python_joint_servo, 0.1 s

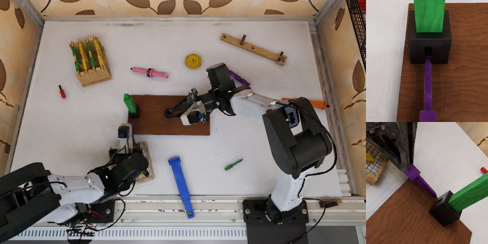R joints 26 115 63 -4 -68 -93, 299 10 102, -21 93 -31, 71 36 61, 22. L joints -58 86 10 29 -47 -37, 236 159 33, 87 -1 -50, -2 -100 -1, 9. Camera 7 -18 856, 33 0 -94, 0 -100 0
right.servo_j([0.446, 2.001, 1.099, -0.071, -1.185, -1.629])
right.gripper.move(0.022)
left.servo_j([-1.018, 1.502, 0.180, 0.505, -0.822, -0.650])
left.gripper.move(0.009)

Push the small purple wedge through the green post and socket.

left.servo_j([-1.003, 1.524, 0.178, 0.554, -0.814, -0.631])
left.gripper.move(0.000)
